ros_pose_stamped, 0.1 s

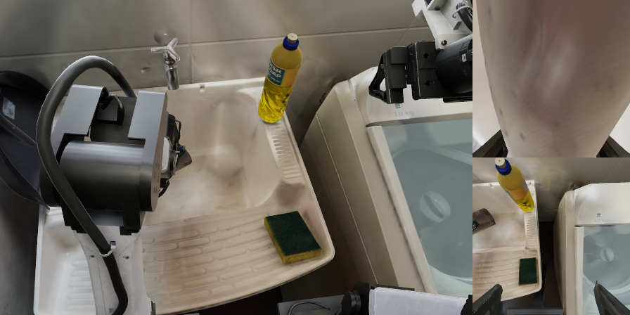R 273 -224 567, 48 -1 -88, 1 -100 2, 92. L 362 217 191, 35 46 -82, -71 -43 -55, 79. Camera -18 92 902, 49 -16 -86, -13 -99 11
right_pose: {position: {x: 0.2731, y: -0.2236, z: 0.5667}, orientation: {x: 0.968, y: 0.010, z: 0.249, w: 0.010}}
right_gripper: {position: 0.0918}
left_pose: {position: {x: 0.3621, y: 0.2166, z: 0.1907}, orientation: {x: -0.845, y: 0.440, z: -0.053, w: 0.298}}
left_gripper: {position: 0.0791}

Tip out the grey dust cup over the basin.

right_pose: {position: {x: 0.2732, y: -0.2236, z: 0.5668}, orientation: {x: 0.968, y: 0.010, z: 0.249, w: 0.010}}
left_pose: {position: {x: 0.3794, y: 0.1982, z: 0.1612}, orientation: {x: -0.797, y: 0.523, z: -0.025, w: 0.299}}
left_gripper: {position: 0.0600}
